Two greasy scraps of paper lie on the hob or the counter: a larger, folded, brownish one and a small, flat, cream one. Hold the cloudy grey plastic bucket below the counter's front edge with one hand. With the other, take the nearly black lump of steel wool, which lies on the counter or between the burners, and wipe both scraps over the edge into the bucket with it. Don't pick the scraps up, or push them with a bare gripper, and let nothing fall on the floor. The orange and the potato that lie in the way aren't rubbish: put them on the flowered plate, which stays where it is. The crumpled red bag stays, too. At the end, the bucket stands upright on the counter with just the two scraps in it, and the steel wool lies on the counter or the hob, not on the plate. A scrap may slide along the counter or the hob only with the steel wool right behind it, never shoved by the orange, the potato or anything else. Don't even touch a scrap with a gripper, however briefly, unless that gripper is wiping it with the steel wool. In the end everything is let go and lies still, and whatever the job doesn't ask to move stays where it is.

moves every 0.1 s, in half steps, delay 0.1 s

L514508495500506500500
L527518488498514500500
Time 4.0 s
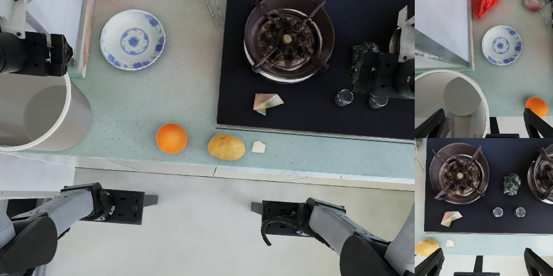C580 R577632305501589546600502493093 L427631314502588548600502491093

L549532479498526500500
L564538470498534502500
L554526476500530500500
L559526478502532500500
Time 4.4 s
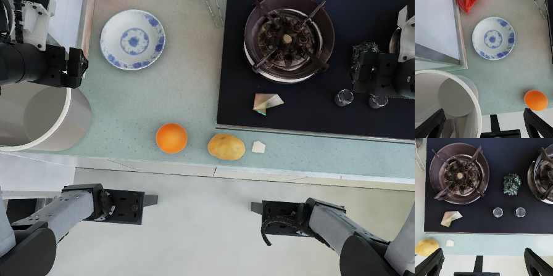C580 R577632305501589546600502493093 L435638310508589544597503477093

L563532478502536500500
L559532478500534498500
L560530476500536498500
L565530478502538498500
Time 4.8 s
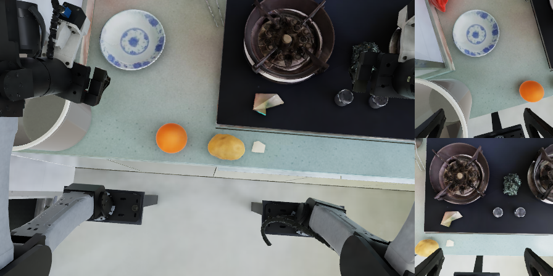C580 R577632305501589546600502493093 L442643307513590542593504463093

L559528478502534498500
L560530476500536498500
L562530476502538498500
L555526478500532498500
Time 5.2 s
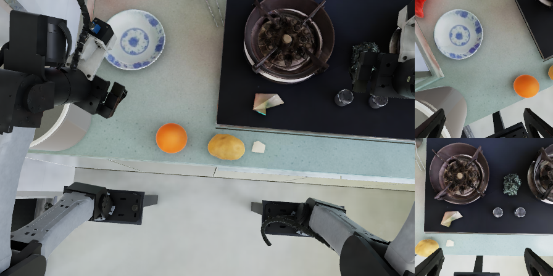C580 R577632305501589546600502493093 L451649303520590538584504446093

L558530474500536496500
L562530476500538496500
L554526476500534496500
L558528474500536496500
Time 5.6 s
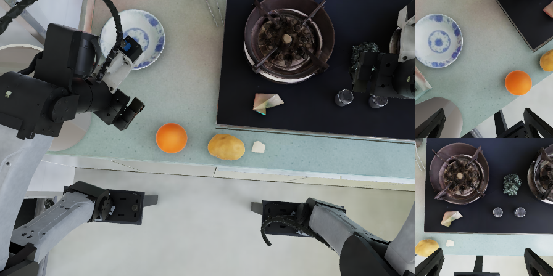C580 R577632305501589546600502493093 L460655300526591532573503432093

L562532474500538496500
L554528474500534496500
L556530474498534496500
L562534474498538496500
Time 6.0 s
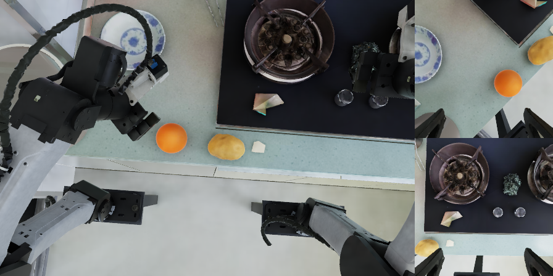C580 R577632305501589546600502493093 L467659297530591528561504421093

L556532476498534498500
L560538474496536498500
L564540474496536498500
L556534474496532498500
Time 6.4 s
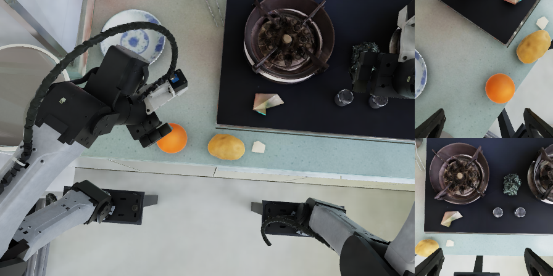C580 R577632305501589546600502493093 L476665293534592521546504411093

L558540472496534498500
L562540470496536498500
L558536470496534496500
L562540470496534498500
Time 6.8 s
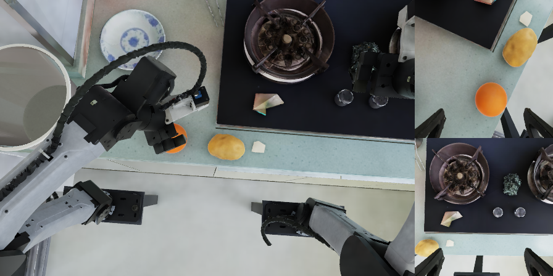C580 R577632305501589546600502493093 L485671289536592514530503405093

L566542469496536496500
L564540468496534498500
L558540470494532498500
L550532472496528498500
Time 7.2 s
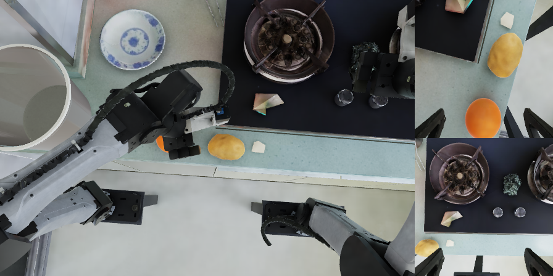C580 R577632305501589546600502493093 L494677286537593508514503401093

L544528475496524496500
L538524475496522496500
L533522478496518496500
L521518481494514498500
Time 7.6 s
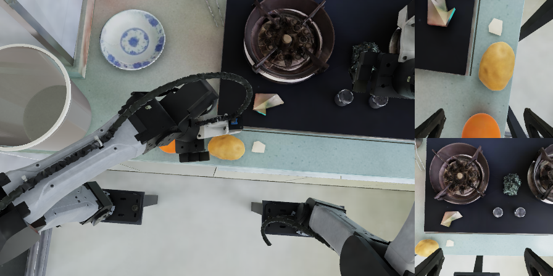C580 R577632305501589546600502493093 L500680284538592505504503400093

L517516481494512500500
L515516481494512500500
L517516479494512500500
L519514479494512500500
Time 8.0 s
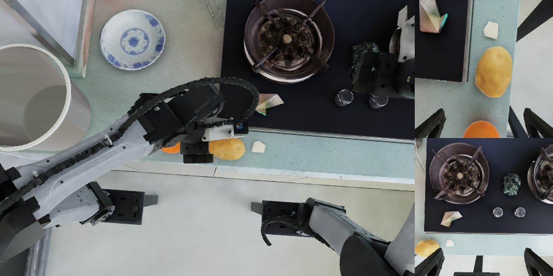C580 R577632305501589546600502493093 L502682283538592503500503400093

L519514481494512500500
L517512481494510498500
L513506485494508498500
L509502487494506498500
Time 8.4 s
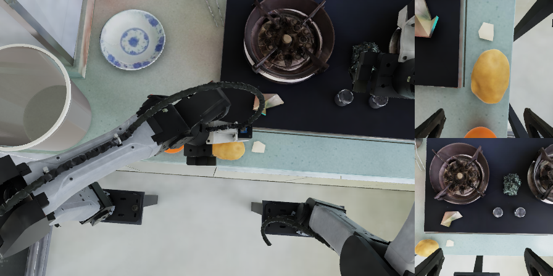C580 R577632305501589546600502493093 L504684282538593502497503400093

L505502488494506498500
L505500488494506498500
L505500488494504498500
L505500490494504498500
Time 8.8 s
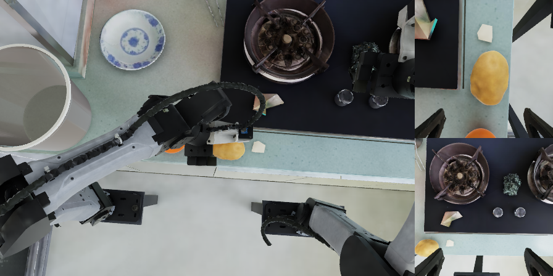C580 R577632305501589546600502493093 L504684281538592500496502400093

L503500492
L502498494
hold
hold
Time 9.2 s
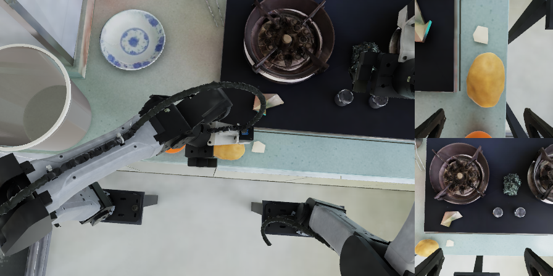C580 R577632305501589546600502493093 L505684280539592498495500400093

hold
hold
hold
hold
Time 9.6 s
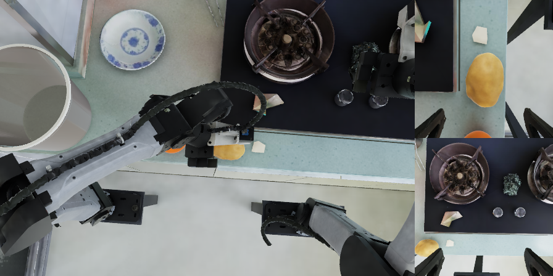C580 R577632305501589546600502493093 L505684280539592497494499400093

L510518499
L520536497
L526554496
L524562498
L516560501502494502500
L514548505502492500500
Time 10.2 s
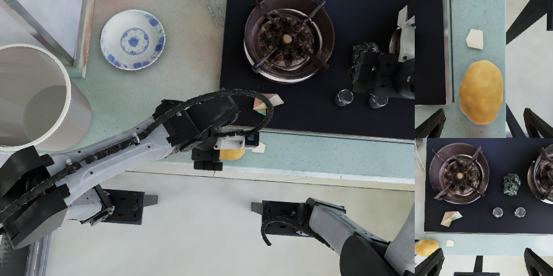C580 R577632305501589546600502493093 L509691278538592495492498400093

L511536507504492500500
L507532510504492500500
L503532508504494502500
L500534506502494504500
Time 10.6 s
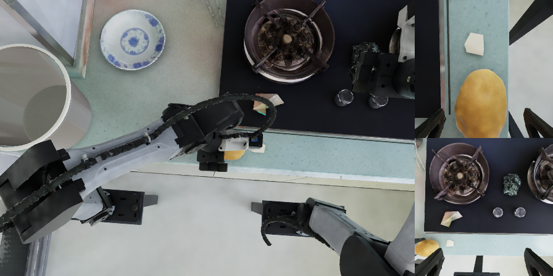C580 R577632305501589546600502493093 L512694279540592496493499400093

L498534506502494504500
L498534504502494504500
L496534504502494504500
L494530504502494504500
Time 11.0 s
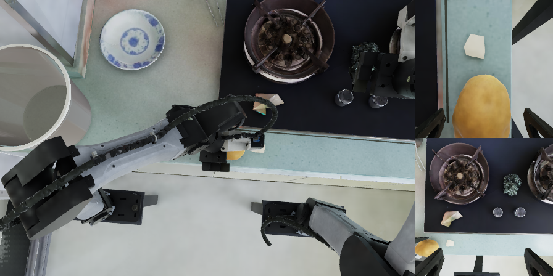C580 R577632305501589546600502493093 L513697279540592496493499400093

L492524505502494504500
L490520505504496504500
L490518505504496506500
L488518505502496506500
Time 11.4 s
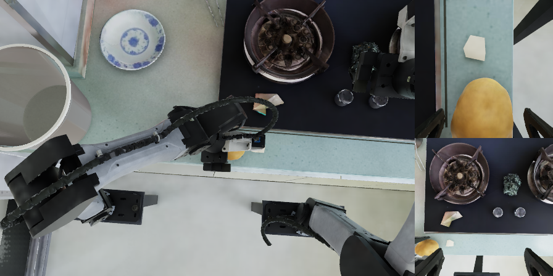C580 R577632305501589546600502493093 L514698279541591496493499400093

L488518505502496506500
L488516503502496506500
L490512503
L496504504
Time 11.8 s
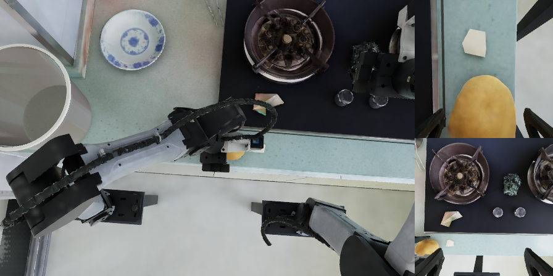C580 R577632305501589546600502493093 L512700279538592498494500400093

hold
hold
hold
hold
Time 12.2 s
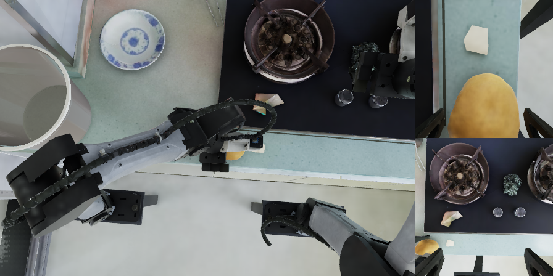C580 R577632305501589546600502493093 L512700279538593498495500400093

L502498500500500498494
L502498500500500498494
L502498500498500498488
L500500498498500500488
L500500498498500500488
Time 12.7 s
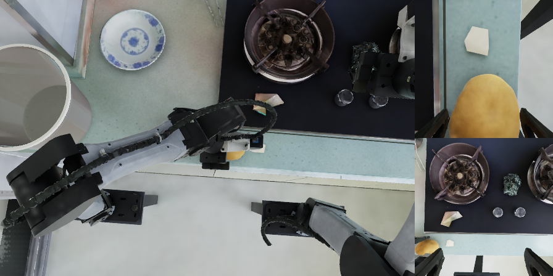C580 R577632305501589546600502493093 L512700279538592499495501400078

L500500498498500500488
L500500498498500500488
L500500498498500500488
L500500498498500500488
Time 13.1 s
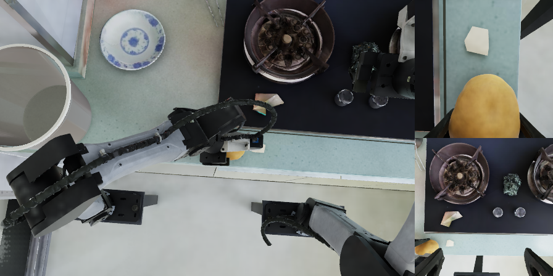C580 R577632305501589546600502493093 L512700279538592499495501400062

L500500498498500500488
L500500498498500500488
L500500496500500500488
L500500496500500500488
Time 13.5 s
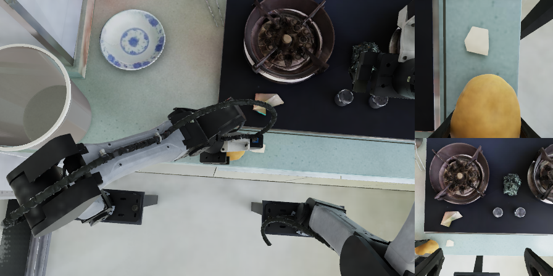C580 R577632305501589546600502493093 L512700279538592499495501400059

L500500498500500500494
L500500498500500500494
L500480500500496500494
L500460500500492500504
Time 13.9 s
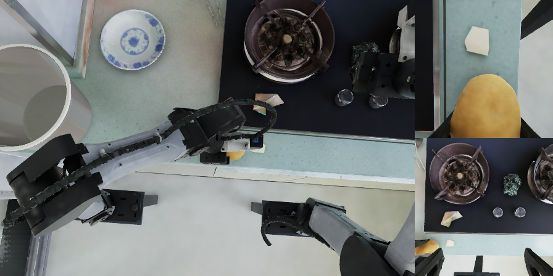C580 R577632305501589546600502493093 L512700279538592499496500400059

R486506497500496500500 L492432507500484500500
R472514494498492500500 L491406517502480496500
R465518490498490500500 L492396525506478494500
R447524486498482500500 L475410542506476496500
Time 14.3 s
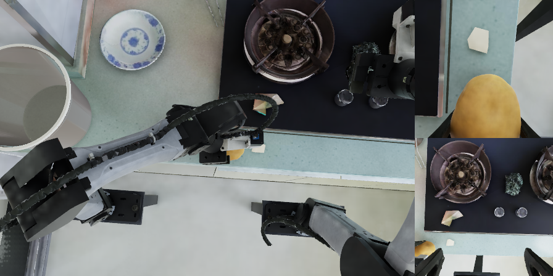C580 R574635305499590544600502497093 L512691279538592499502498400059

R437528482498478500500 L454432557506472500500
R427532481498476500500 L438448566504470504500
R425534481498474500500 L437458569506474502500
R425536481500474500500 L441464572508478499500
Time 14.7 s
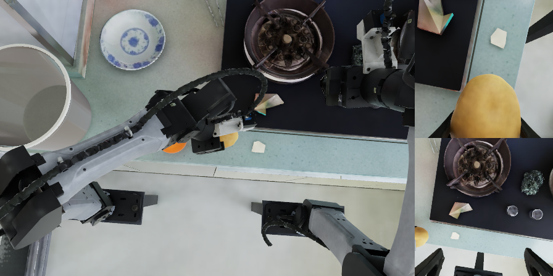C580 R563640302492591541599503512093 L504685287537593503517496402059

R425536481500474500500 L439468576510480497500
R451522489500484500500 L460472555510488497500
R451522491500484500500 L464470553510490495500
R445526490500480500500 L460470557512490495500
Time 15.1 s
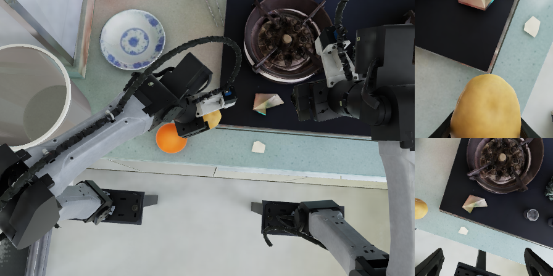C580 R553645299487591538597503525093 L495685296534594506529496404059

R429538483498474498500 L451468570512488495500
R422538479498472498500 L445468580512486495500
R425534483500472498500 L447468578512488495500
R427534485500474500500 L449474574510488495500
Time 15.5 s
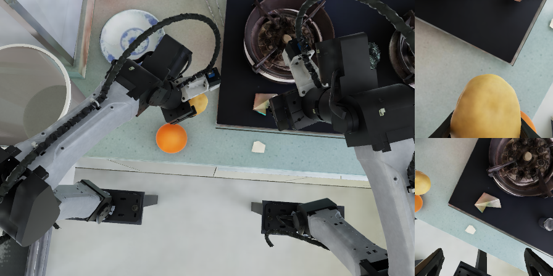C580 R539652296482593532591503542093 L486682307534593512539498408059

R427536485500474500500 L447484572506488498500
R425540485500474498500 L447488570504488500500
R423542485498474498500 L447488572506488500500
R447532494498484498500 L465486550506494498500
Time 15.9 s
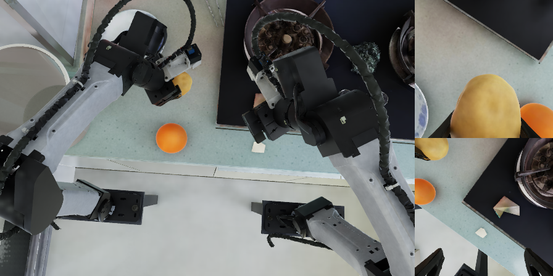C580 R527658293477593528582503558093 L477682318533593516548498412059

R447532494498486498500 L463484551506494498500
R441536492498484496500 L460484555506492498500
R427544485498478496500 L447484570506488500500
R447536490498486496500 L460486553506492500500
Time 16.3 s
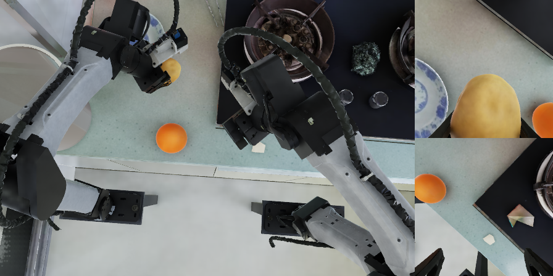C580 R517663291475594524574502567093 L470682326532593519555498416059

R449534489498488498500 L461488551506492500500
R443534490500486498500 L458488553504490500500
R427544485498482496500 L447486568504486500500
R447538488498488496500 L458486555506490500500
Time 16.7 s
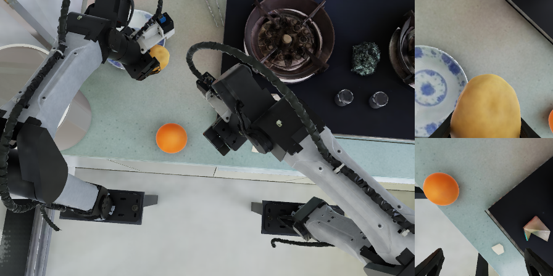C580 R507668289474594521567502574093 L463682334530593521561498421059

R447536490498490496500 L460486553506492500500
R443534490500490496500 L456488553504490500500
R427542485498484494500 L445486570504486500500
R445530490498490496500 L454488553504490502500
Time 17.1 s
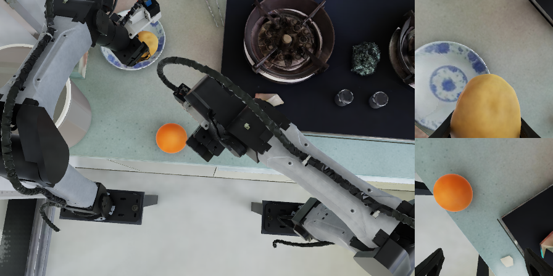C580 R498675286476596517561502580093 L456681342529593524567498426059

R444522496502492500500 L455490549504490502500
R438518496504492502500 L453492551504488502500
R423526491502488500500 L444492566504486502500
R427528491500490498500 L439510572504482502500
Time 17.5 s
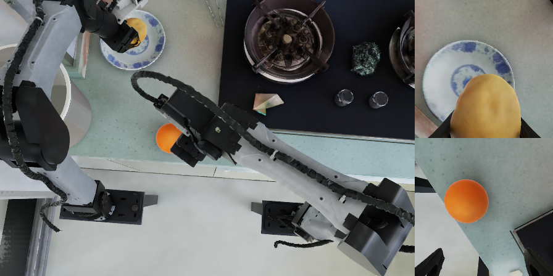C580 R489679284476596514555501584093 L449681351527593526572499430059

R441524494502494498500 L446524566504482502500
R460512499 L461526549502486502500
R476502500 L477530540504492502500
R488498503 L485526537508496503500
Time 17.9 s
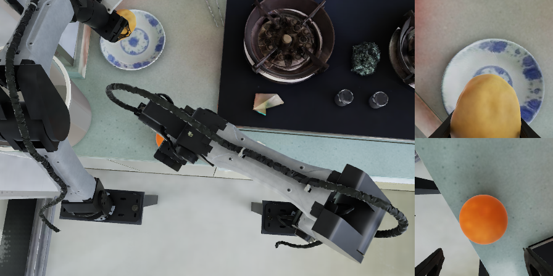C580 R481683282476596514552501586093 L443687357526593525577496436059

R494498504 L488526535510498503500
R496498502 L488526531508498503500
R496500502 L488522525506498504500
R496500500 L489522517504498504500
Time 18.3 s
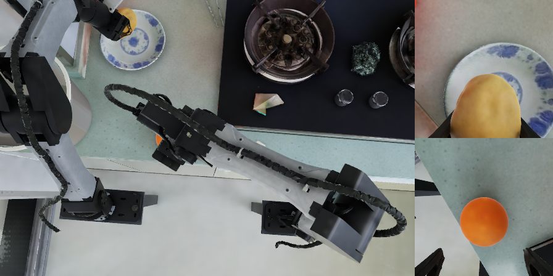C580 R481683283476596514552500585093 L443691360526593527577498436059

L489520515504498504500
L491520513
L491524511
L493524509
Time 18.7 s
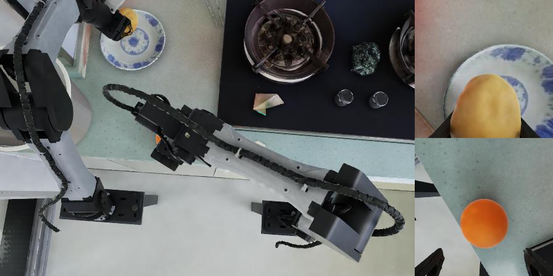C580 R481683283476596515553500585093 L443694361526592528577498436059

L493524509
L493516509
L493510509
L492506507
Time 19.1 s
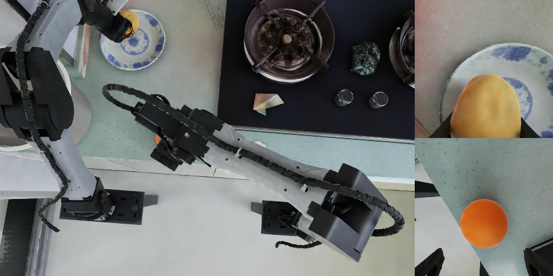C580 R480683283476596515553500585093 L443696362526592528577498436059

L492506507
L492506505
L492506505
L492506503
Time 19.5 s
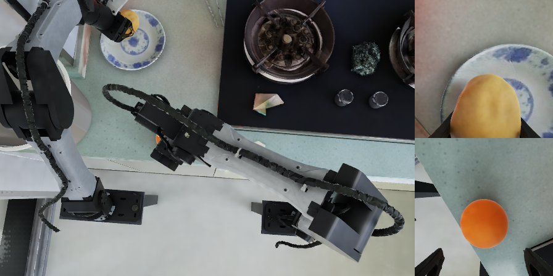C580 R480683283476596515553500585093 L443696362526592529577499436059

L492504503
L494504502
L496502500
hold
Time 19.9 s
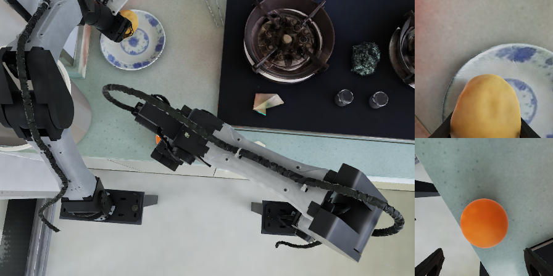C580 R481683283476596515553500585093 L442697363524592529577500436059

hold
hold
hold
R496520502 L500498500500500498515
R492540505 L500500500500500498515
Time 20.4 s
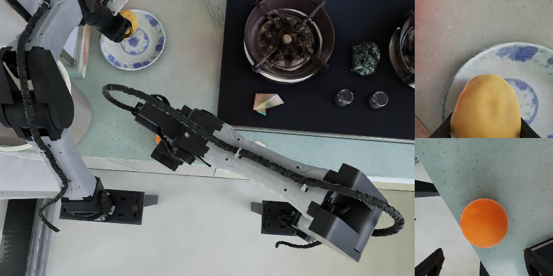C580 R481683283476596515553500585093 L442697362524593529577500436062

R487566509 L496480496500494500511
R483586511 L491462491498488502500
R487568509 L493462490498490502500
R485550509 L487434483500484504500
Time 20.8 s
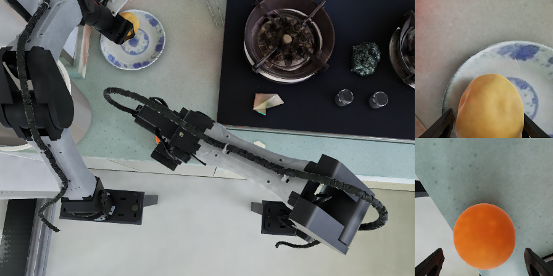C580 R479694284479597513553500585093 L442697361523593527579499439073

R483534511502498506500 L485404479502478506500
R485532509502498506500 L482384477506476506500
R492530505 L482376469507472508500
R498520502 L483382459505472508500
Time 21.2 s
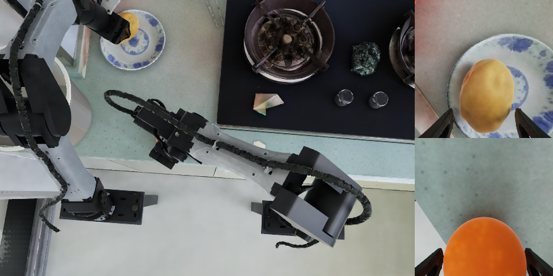C580 R477698285477596514553500585093 L439687358518594529585500447073

R500510500 L482390449503470508500
R502510500 L484396441503470508500
R504510498 L485402433503470508500
R504510498 L485410427501472508500
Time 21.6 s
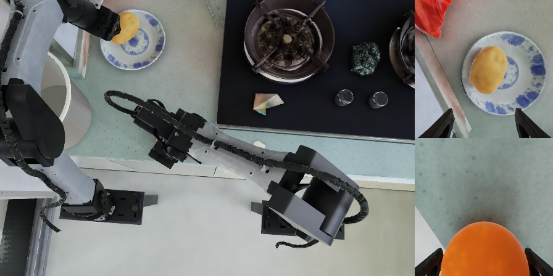C580 R477699285477596515553500585093 L436673351510594533591504459073

R504508498 L486420419499472508500
R502504500 L488428415499472508500
L490432410499472508500
L490436406501470508500
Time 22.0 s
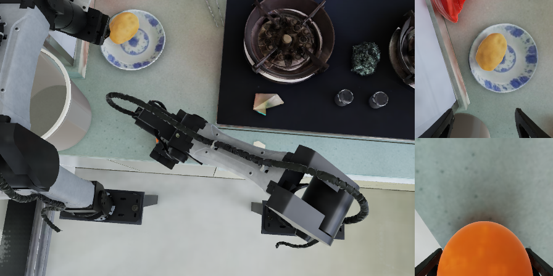C580 R477700285477596514552500585093 L434663340503594533596507472073

L487442405503470508500
L485448403503470508500
L483456401503470508500
L483462401503470508500
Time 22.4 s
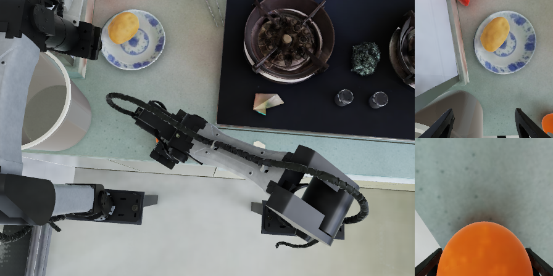C580 R477700285477596515552500585093 L432655327496594535598510485073

L483470399503472508500
L483476405505474508500
L482482417505476508500
L485488429505480508500
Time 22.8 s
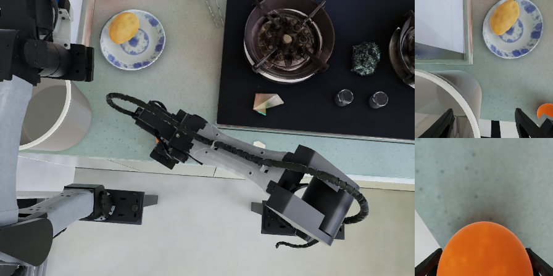C580 R477700285477596515552500585093 L430652313489593535599512498073

L486490443504484506500
L489492453504486506500
L492490464504490506500
L494490470502492506500
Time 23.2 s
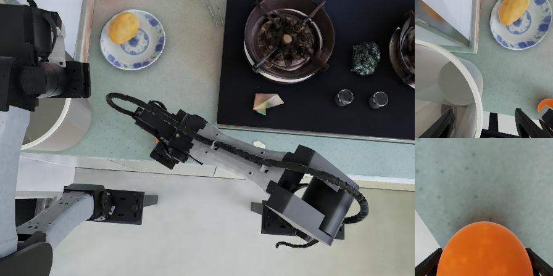C580 R477700285477596515552500585093 L428652306486592536599513505073

L494492472502494504500
L494492470502494504500
L494492468504494504500
L492490470504494506500
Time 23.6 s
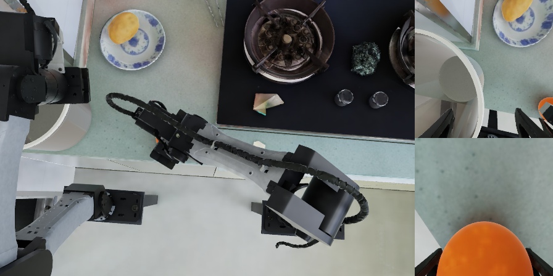C580 R477700285477596514552500585093 L428652304485592536599514507073

L494492470504494506500
L495492478502496506500
L495492484
L495492488
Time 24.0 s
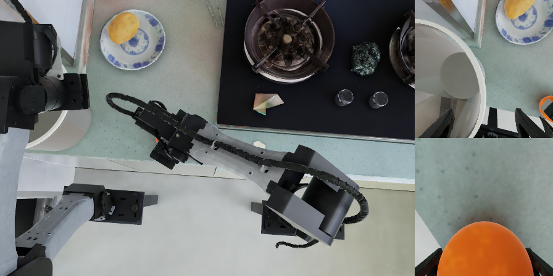C580 R477700285476596514552500585093 L428652301483592536599515509073

L497492490
L497492490
L497492490
L497492492
